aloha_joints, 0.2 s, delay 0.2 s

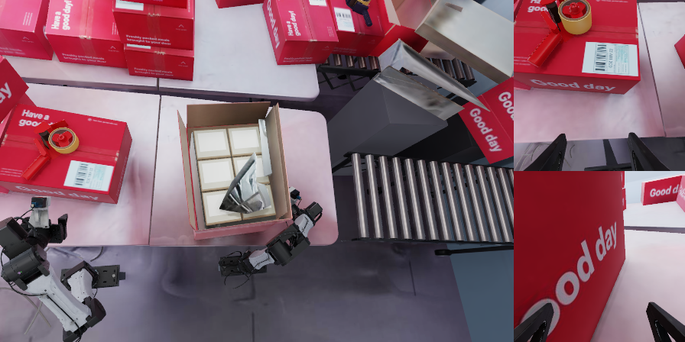R joints -55 100 51 -31 -79 -70, 303 -453 137, 82 54 -17, 51 -84 -17, 94. L joints 33 54 85 -85 25 30, 189 351 330, 67 -5 -74, -8 -100 -1, 61. Camera -9 -23 1415, 29 -25 -92, -8 -97 24
[0.584, 0.950, 1.487, -1.487, 0.430, 0.530, 0.65, -0.965, 1.740, 0.891, -0.546, -1.387, -1.221, 0.99]

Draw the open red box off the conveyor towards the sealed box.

[0.584, 0.950, 1.487, -1.487, 0.430, 0.530, 0.65, -0.956, 1.743, 0.894, -0.555, -1.386, -1.228, 1.00]
